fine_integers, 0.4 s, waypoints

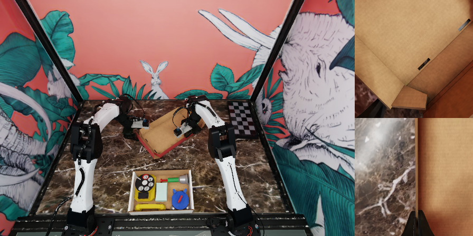R 432 -118 39, -17 28 -95, 78 62 5, 3. L 449 152 34, -4 -40 -91, -100 10 0, 75. Camera -126 -58 870, 64 -1 -77, -1 -100 0
43236,-11821,3916,-12361,-25720,-2644,263,44908,15170,3381,18863,-20745,3949,7463

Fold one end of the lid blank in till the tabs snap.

43439,-11623,3815,-12441,-25679,-2853,0,44622,13851,4829,19344,-17315,3338,6818
